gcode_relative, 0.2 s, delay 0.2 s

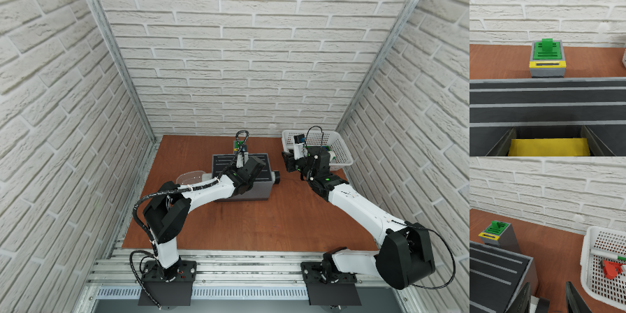R 400 -165 264, 89 31 -34, 33 -94 0, 36. L 392 31 191, 87 3 -50, 4 -100 0, 64. Camera -140 71 865, 65 -1 -76, 0 -100 2

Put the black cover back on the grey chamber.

T1 G91 G1 X0.0 Y0.0 Z0.0 A0.0 B0.0 C0.0 S35.9
T2 G91 G1 X-0.7 Y-1.0 Z-1.0 A0.0 B0.5 C0.0 S82.8
